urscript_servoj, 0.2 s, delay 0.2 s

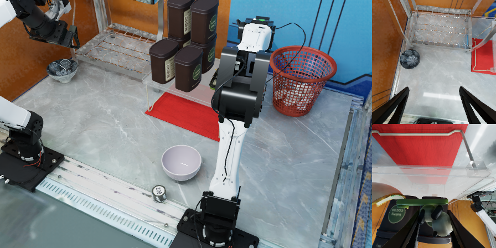R joints 10 106 96 -66 -38 106, 374 -138 189, 8 63 -77, -100 5 -7, 50. L joints 7 60 71 -65 1 1, 259 335 252, 58 6 -81, 10 -100 -1, 94. Camera -437 -434 807, 66 32 -68, 44 -90 0
servoj([0.1666, 1.8489, 1.6759, -1.1555, -0.6641, 1.8480]) # right
rq_move(122) # right
servoj([0.1221, 1.0536, 1.2314, -1.1320, 0.0112, 0.0136]) # left
rq_move(4) # left

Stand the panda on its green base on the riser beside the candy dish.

servoj([0.1742, 1.8525, 1.6103, -1.1262, -0.6902, 1.8539]) # right
rq_move(235) # right
